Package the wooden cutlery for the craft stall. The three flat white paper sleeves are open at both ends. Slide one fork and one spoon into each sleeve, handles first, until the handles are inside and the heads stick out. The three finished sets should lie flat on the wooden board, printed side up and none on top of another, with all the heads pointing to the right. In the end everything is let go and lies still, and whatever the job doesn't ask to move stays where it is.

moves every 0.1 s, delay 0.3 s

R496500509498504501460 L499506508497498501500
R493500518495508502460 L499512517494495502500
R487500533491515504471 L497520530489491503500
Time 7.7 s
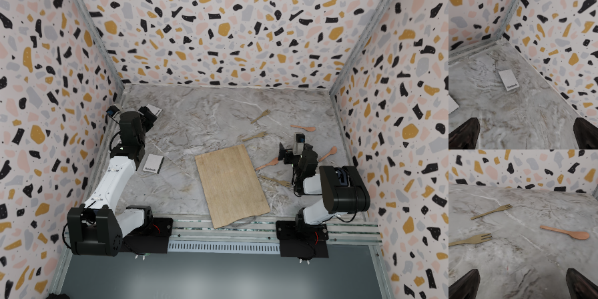C560 R580717388494530595600496508092 L424679393478538590570443542092

R486500543489521505491 L496518539488488504500
R485505551484529506495 L492520548485484506500
R486511553480534507500 L489527553482481507500
R487515555476539508500 L488537557478478508500
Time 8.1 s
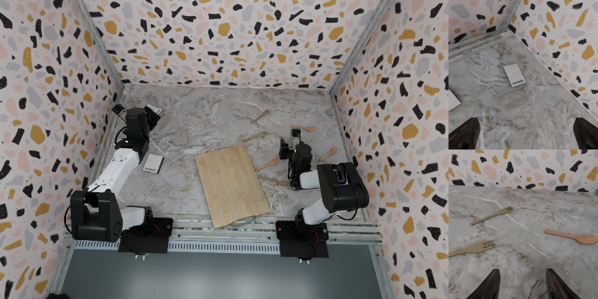C560 R576715395498533594600498503047 L424686399475547584570449550092

R488518553474541507500 L487545556474477509500
R490522548473541506500 L487548549473477509500
R491526540472540505500 L487549541472477510500
R494528527473536504500 L487546527473479510500
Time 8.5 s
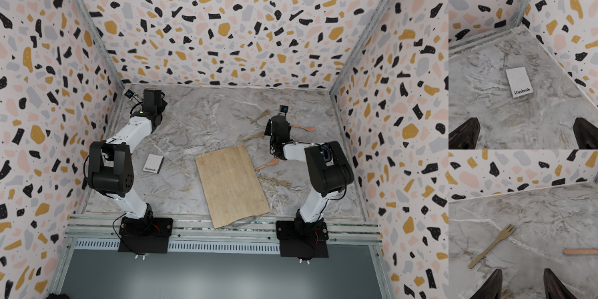C560 R566712418518546587597506476045 L424697421460560569564464568092

R497528516474532502500 L488543517474481510500
R501526500478524499500 L489537501478486509500
R504524489481516497500 L490532492482490508500
R507520478484510495500 L491520481485494507500
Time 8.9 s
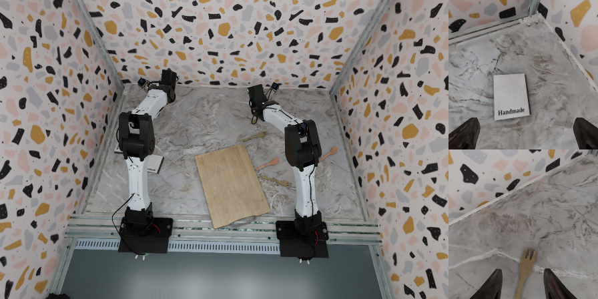C560 R558714442538563568582510444045 L424712443445569547550482585092

R507513479489506494500 L493509483490496506500
R506508483492503495500 L494503486493498505500
R504504488495502495500 L495500490495498505500
R503503492497502496500 L495500491495498505500
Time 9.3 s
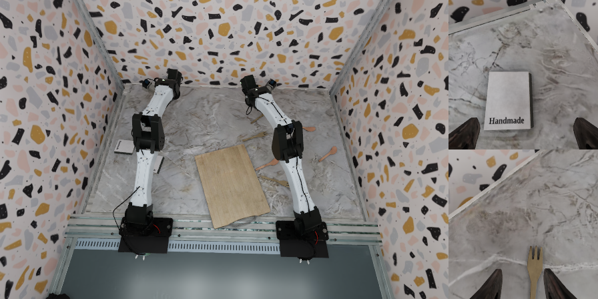C560 R557719445545572552573505432045 L423721445440573533543495590092

R502502493498502496500 L495500491496498505500
R501501496499501497500 L496501494497499504500
R501501498 L498504495497500503500
L500505496497500502500
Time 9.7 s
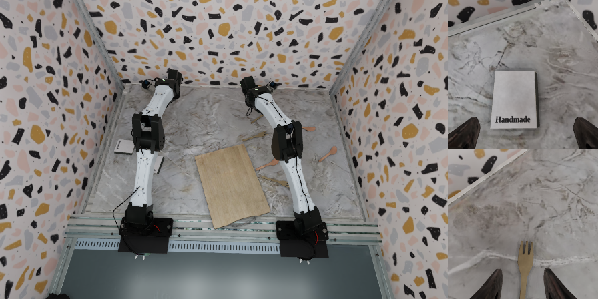C560 R558721442547574548572500430045 L422721444438572531543497590092

L500505497
L501505498
L501503500
hold
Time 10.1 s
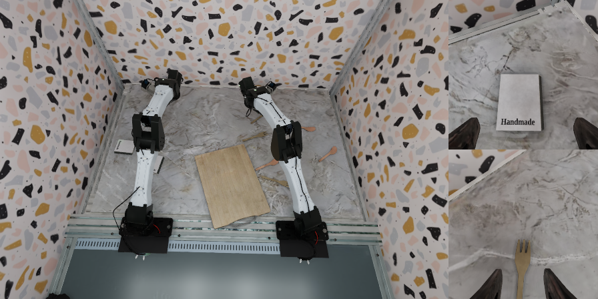C560 R558720441549573548571498430045 L421720443436571530542500591092

L500498502
L500498502
L500497502
L500497502
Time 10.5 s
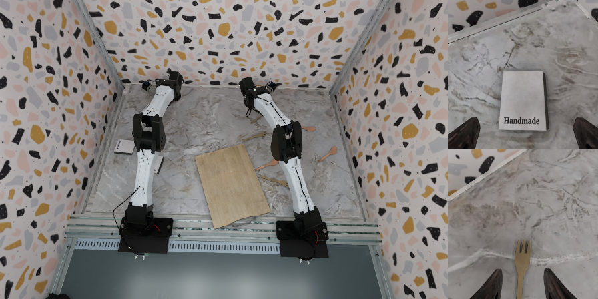C560 R558720441549573548571498430045 L421722442435571528542502591092

L500497502
L500498502
L500498502
L500498501
L500499501
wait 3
R502508503500501500505 L498508500
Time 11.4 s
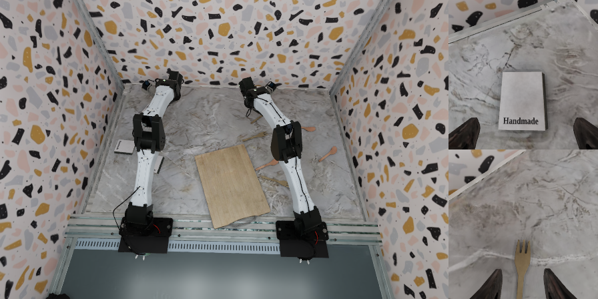C560 R558721441549573548571498430045 L421721442436571528542502591092

R504517506500501500505 L495517501
R505527508 L493527500
R506532509500502500500 L493533500
R507526508 L494527501
R506519507 L494520502
R503508506 L495515501
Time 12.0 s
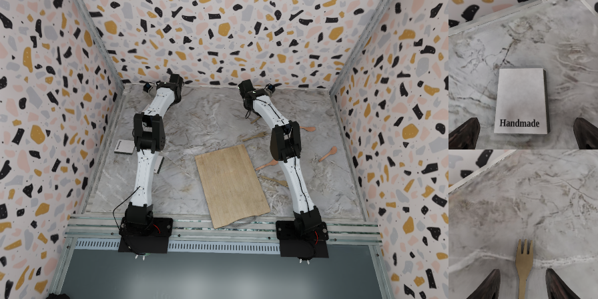C560 R558725442549573547571498430049 L421725442436571528542502591092

R501502505 L496514500
R500500504 L496511498
R501501502 L496511497
L496511496
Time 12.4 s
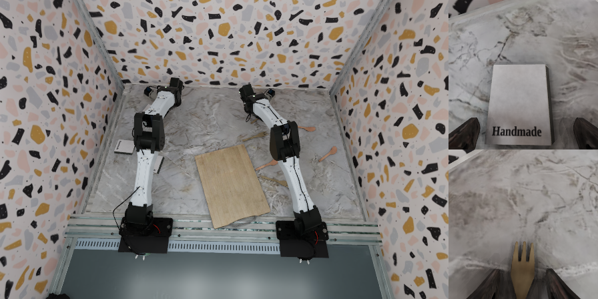C560 R560733443550573546570496429049 L420731443436571530542500591092

L496510496497501499500
L496510495497501499500
L496510495497501499500
L497507496
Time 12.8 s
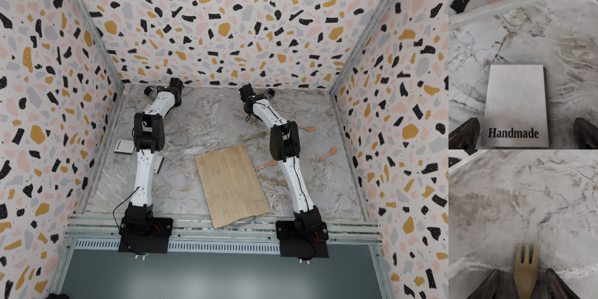C560 R560734444550573546570498429049 L420731444436570531542499591092

hold
hold
L501498500
L501498499
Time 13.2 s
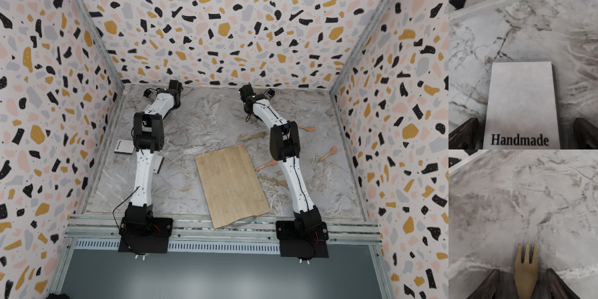C560 R560734444550573547570498429049 L419734443436571529543501591092

L501498499
L501498499
L501498499
L501498499
hold
L501498500
L501498500
hold
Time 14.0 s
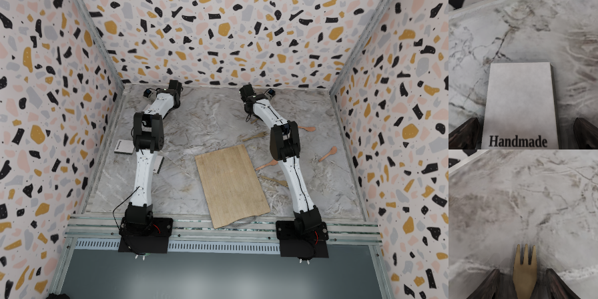C560 R560734444550573546570498428049 L419734443436571529543501590092

hold
hold
hold
hold
hold
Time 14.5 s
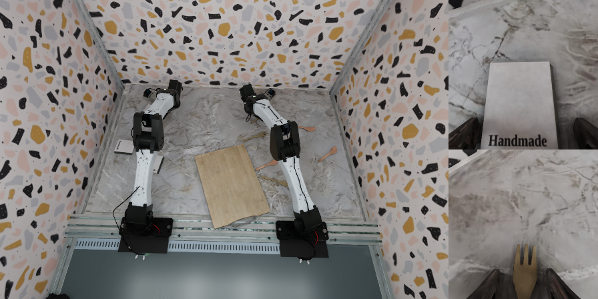C560 R560734444550573546570498428049 L419734443437571530543501590092

hold
R500499500500500500461 L500498500500499501472
R500499500500500500461 L499498500500499501472
R500499500500500500479 L499498500500499501485
R500499500500500500486 L499498502501499501493
R500499500500500500486 L500499503502500500493
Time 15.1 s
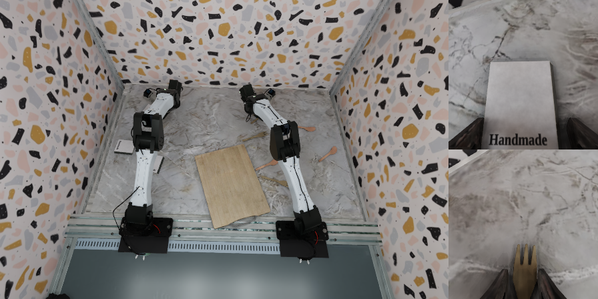C560 R560734444550573546570498428028 L419734443437572529543501590076

R500499500500500500486 L500499504502500500493
L499500503
L500500502
R499487502503500501490 L500487505504500500490
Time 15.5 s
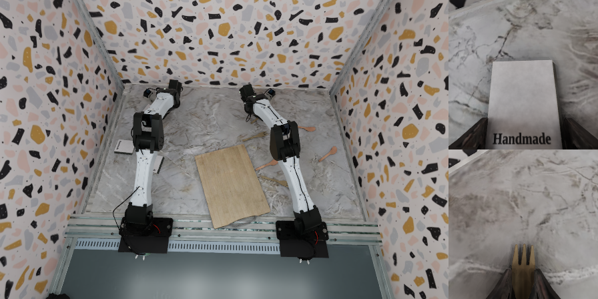C560 R560734444550573546570498428025 L419734442437572528543502590072

R498474504505499502490 L500475506507500500490
R501465494505501502490 L508467499506504500490
R504456484505503502490 L516459492506509500490
R510452466504511502490 L527461482504521500490
R514450455506518502490 L539468479504533500490
R521460437505527501490 L547477479503541500490
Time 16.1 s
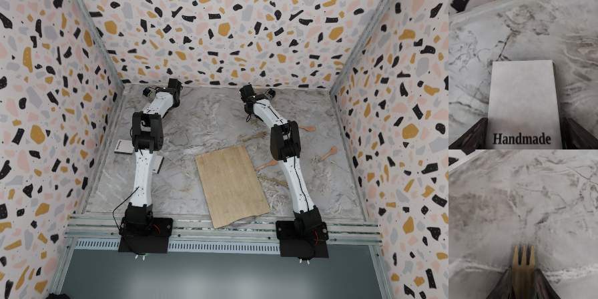C560 R561733442550573545570496428025 L419730441437571530544500590072

R523472423503531500490 L550482485505545499490
R523484417502533499490 L551484489506546499490
R524489417502533499490 L553486488506547499490
R522495427502531499490 L555486486506548499490
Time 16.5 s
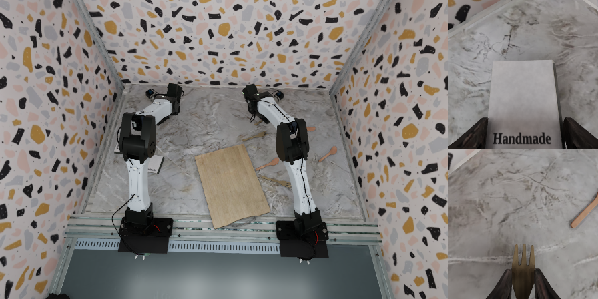C560 R566724429557574537556498417025 L428722429448572545567502574072

R520498436503528499490 L556486484506548499490
R513504455504520499490 L557487481506549499490
R507510467503514500490 L557488479505549499490
R501510481503508501490 L558490476505549499490
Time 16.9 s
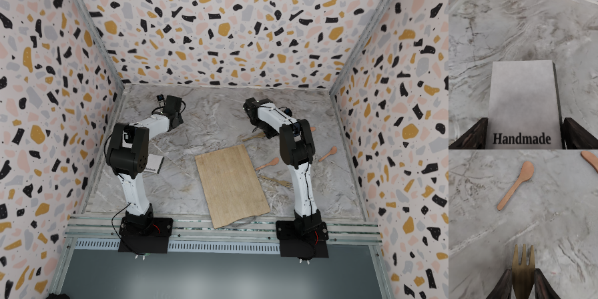C560 R572725405566573516529495404025 L441720419473573563592501539072

R497508490503504501490 L558491474504549499490
R495506495503502502490 L559493471504550498490
R495506496 L559494469504550498490
R496506496 L559495466504550498490
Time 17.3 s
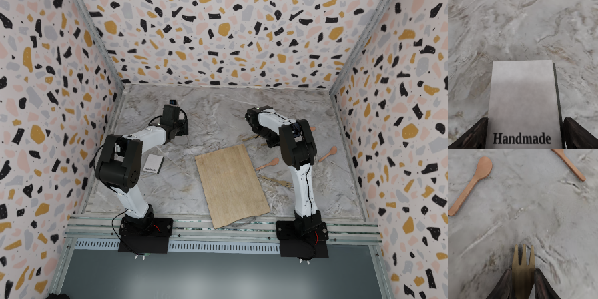C560 R576730396569572507515496401025 L455718410503573568600500496072

R496505495 L559496463503550498490
R496504495 L558497460502550498490
R497504493 L556499456501550498490
R497503493498500500520 L555500454501550498490
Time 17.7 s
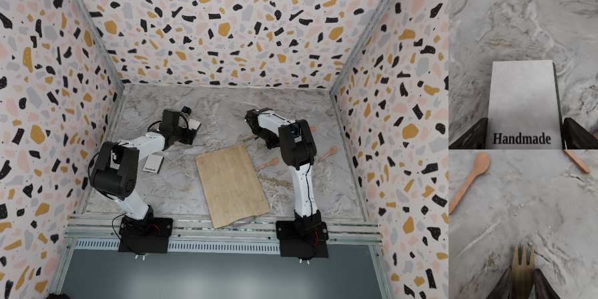C560 R576732396569572509514499401025 L467717402529573562591500458072

R498503492498500500520 L554498455501550498490
R498501492498500500516 L553498458501549497490
R498500492 L551502459500548497490
R497493494 L544510459498543497490
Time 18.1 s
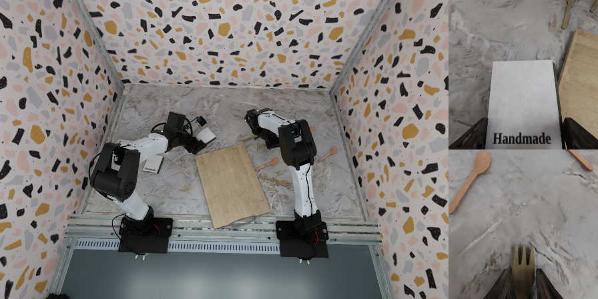C560 R576733397568572510514500401035 L483717388555573540559500419072

R498486496 L538514460497539498490
R499481496492495501500 L526523470497529497490
R499477497486490503500 L516530480498520496490
R499477498476482507500 L509531487498512496490
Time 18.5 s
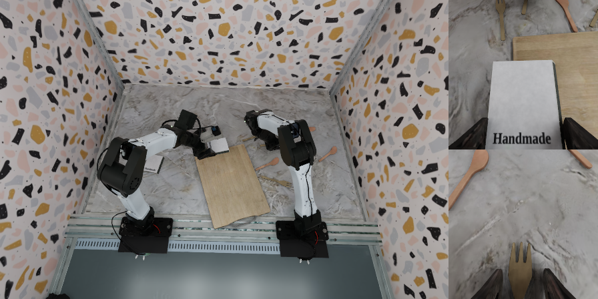C560 R575733396569572509514499401044 L497717379567573514520501402072

R500479498469475510500 L507528490498508496490
R501481497464469513500 L506521492498506495490
R502483495463465515500 L506516493498505495490
R500484494464462517500 L506511493498504495490
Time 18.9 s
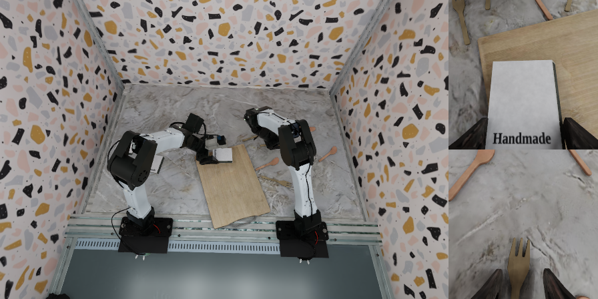C560 R574731395565576506523487404044 L500725374567574502502500400072

R498484494465459519500 L505508492498503495490
R497482496469457521500 L505507491497503496490
R497480498471456523500 L504507491497503496490
R497481497475455524500 L504506491496503496490
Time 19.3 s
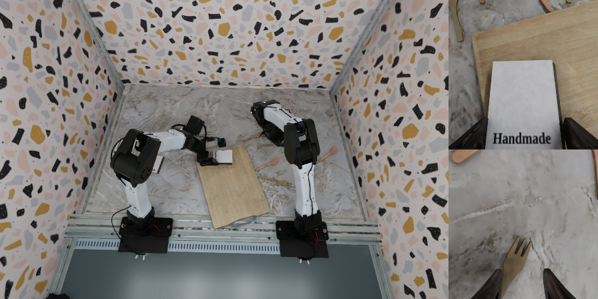C560 R574730395553585496553462424044 L501728374567574501500502400072

R496480498477454526500 L504506491496503496490
R496481497481452527500 L504506491497503497490
R495480499484451528500 L502505494498502498490
R494480499488451528500 L502502497
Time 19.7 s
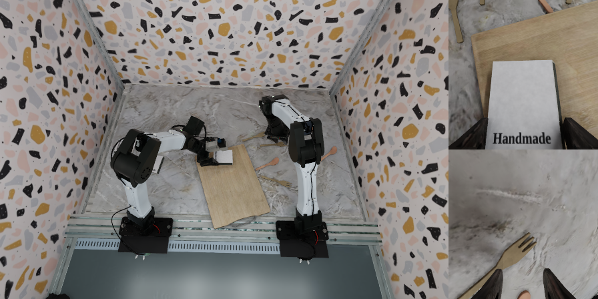C560 R575729395537592488584461462044 L501728374568573501500501400072

R494480500491450529500
R493479501495449530500
R494478502499449530500
R494478502503449530500
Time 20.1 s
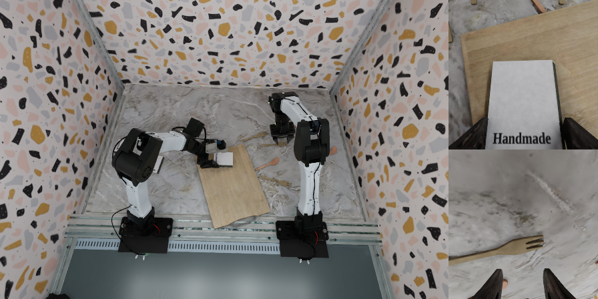C560 R575728394519597482598482508044 L502730372570572498498499400072

R494479502506449531500
R494484502509449530500
R495487502512449530500
R494489503515449529500
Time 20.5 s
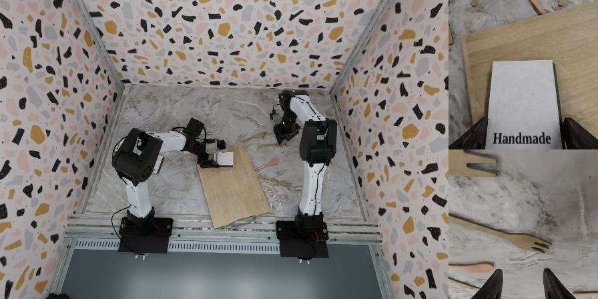C560 R575727394504598482589505545044 L502729372570571498498499400072

R493488505519450529500
R492487506522452528500
R492487506524454527500
R492486507524460524500
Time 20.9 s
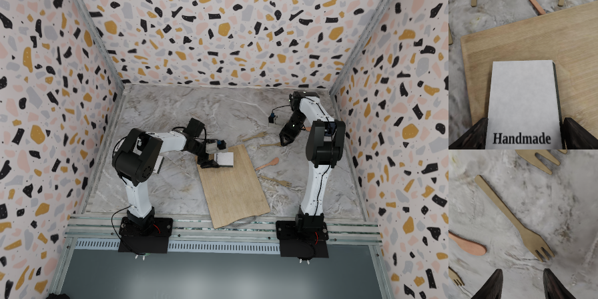C560 R577727393483597484552522583044 L502729372570571498498499400072

R492486507523465521500
R492485507518476515500
R492484506513485511500
R492484505509492508500
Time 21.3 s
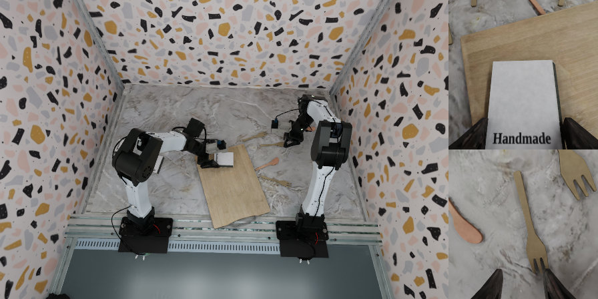C560 R577728393468594490511515598044 L502729372570571498498499400072

R494484503507495507500
R495484502506497506500
R495485502505498506500
R496487502504499504500
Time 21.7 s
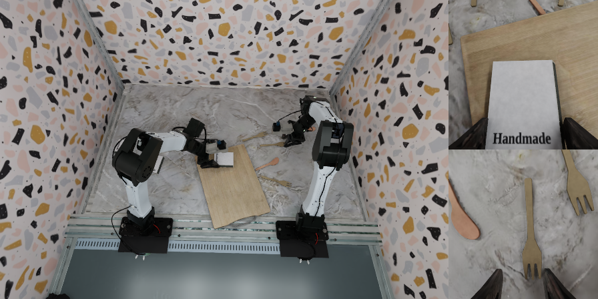C560 R576728394462592492496507600044 L502729372570571498498499400072

R498492501502500503500
R499497500
hold
L500500500500500500504
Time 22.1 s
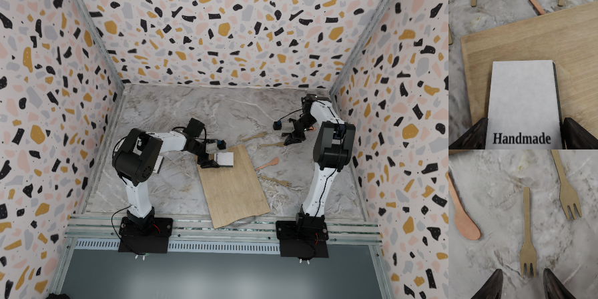C560 R575724395459591496493501600044 L502729372570571498498499400072

L500500500500500500490
L500500500500500500493
R499508501499500499506 L500500500499500500514
R497516502499499499506 L500500500499500500514
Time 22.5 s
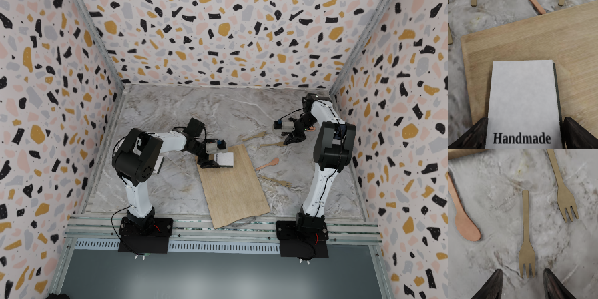C560 R575724395458591496493501600044 L502729372570571498498499400072

R496524504 L500498500500500500510
R496532504499498499500 L500494501
R496533503 L500488501
R496532502 L500482501
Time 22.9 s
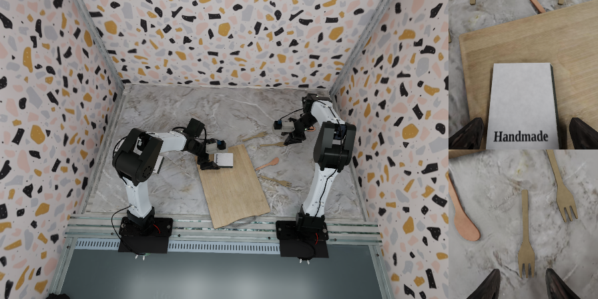C560 R575724395458591497493500600049 L502730372570572497498499400084

R496525501 L501473503497496498500
R496521501 L502464504494492497500
R496518500 L502458505485483494460
R496517499 L501457504476475492460
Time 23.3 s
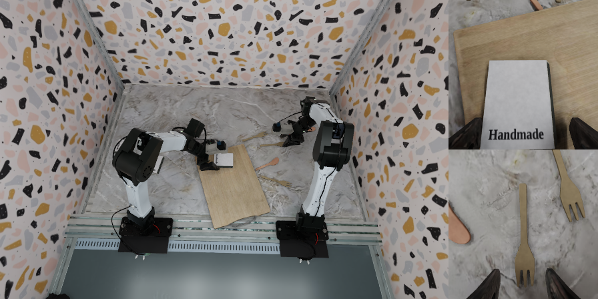C560 R575729396458591497493500600049 L501730371569572495498496400085

R496516499497499500500 L499466501469471490460
R496516498497499500500 L496474501466469490460
R497514498497499500500 L496485501469471490463
R498507499 L498492500472473490485
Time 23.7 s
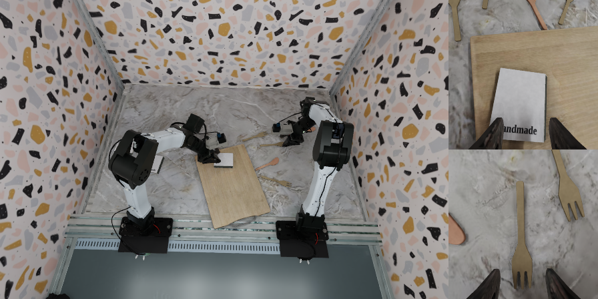C560 R575730397458591498493499600049 L502723371570571496509486401045

L500500499481482492500
L502503502490489493500
L503504505497494494500
L502510505499496495500
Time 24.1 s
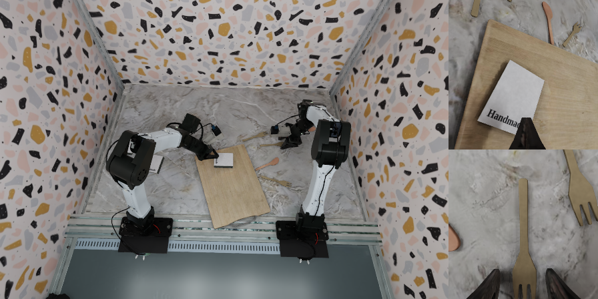C560 R574734396458590495492502600049 L500722371574567495537453420000

L500513503499498496500
L500512503500499497500
L500509503501499496500
L500506503501499496500
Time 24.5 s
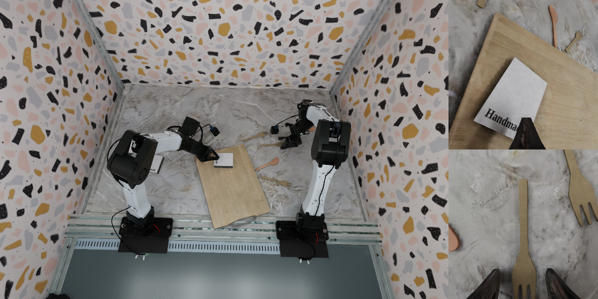C560 R574734396458590495492502600049 L501725371576565496541448425000

L500503503501499497500
L499503502
L498503502
L497503501
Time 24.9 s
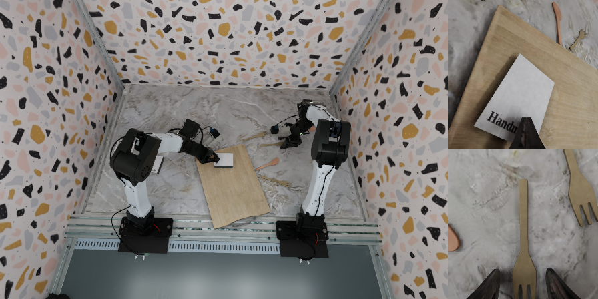C560 R574734396458590495492502600049 L501728371577563496540447425000

L497503501
L497503501
L497503501
L498503501
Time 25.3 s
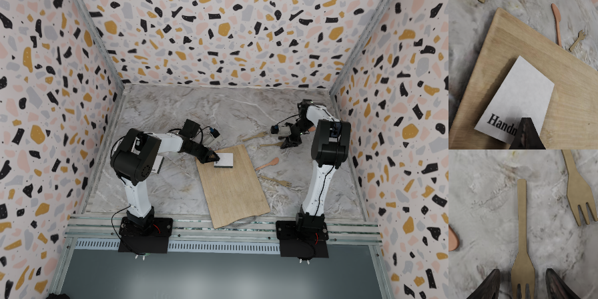C560 R574734396458591495492501600049 L502728372578563496539447425000

L498503501
L498503501
L498503501
L498503501
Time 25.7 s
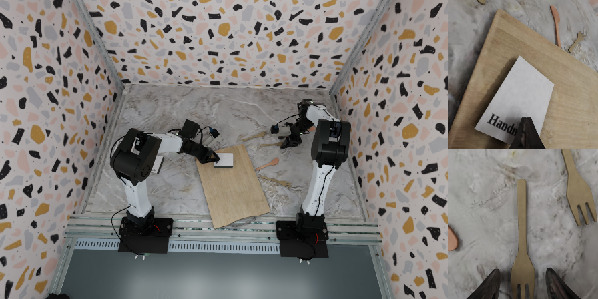C560 R574734396458591496492501600049 L502728372579562497539447425000

L498503501
L498503501
L498503501
L498502500
L499502500
L499502500
L499502500
L499502500
L499502500
L499502500
L499502500
L499502500
L499502500
R500501500 L499502500
R500503500 L499502500
R500503500500500500460 L499502500
R500503500500500499460 L499502500
R500502500500500500478 L499502500
R500502500500500500486 L499502500
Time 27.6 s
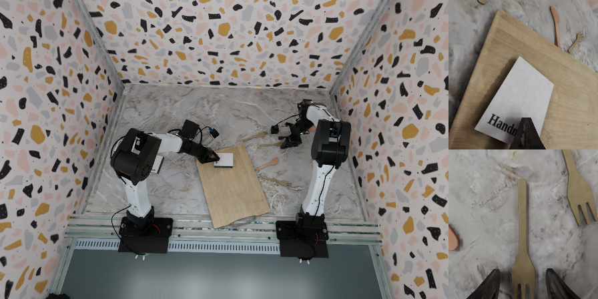C560 R574734396458590495492501600040 L502728372579561497538446425000

R500502500500500500486 L499502500
R500502500500500500486 L499502500
R500494499 L499502500
R499485499 L499502500
R497471495 L499502500
R495459492 L499502500
R487452477501502500490 L499502500
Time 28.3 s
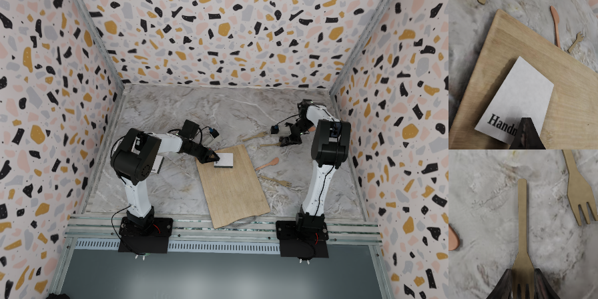C560 R574734396458591495492502600024 L502728372579561497538446425000

R479448465501503500490 L499502500
R469462449500505500490 L499502500
R462480441499506501490 L499502500
R460506454498506501490 L499502500
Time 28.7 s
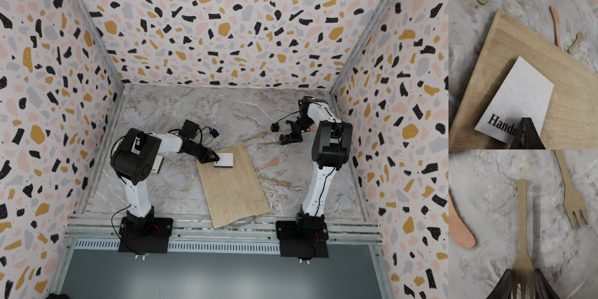C560 R572726393458591495492502600024 L502728372579561497538446425000

R460521476500507501490 L499502500
R463524499503507501490 L499502500
R466522507505507502490 L499502500
R472513512505506502490 L499502500
